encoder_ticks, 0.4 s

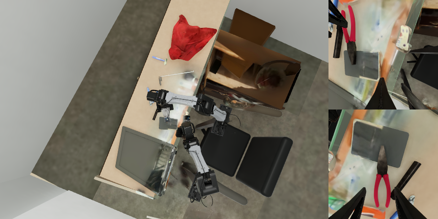R joints 6 126 102 -73 -12 -115, 388 -150 56, -15 20 -97, 86 51 -3, 59. L joints -54 100 55 -18 -7 25, 251 -74 44, 37 -30 -88, -92 -27 -30, 0. Camera 328 23 1463, 5 -12 -99, -93 -36 0
2120,3483,3211,1215,1909,740,59,1438,3182,2676,1843,1969,2337,0

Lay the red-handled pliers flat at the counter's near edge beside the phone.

2121,3493,3164,1281,1906,744,59,1440,3198,2650,1894,1973,2337,0
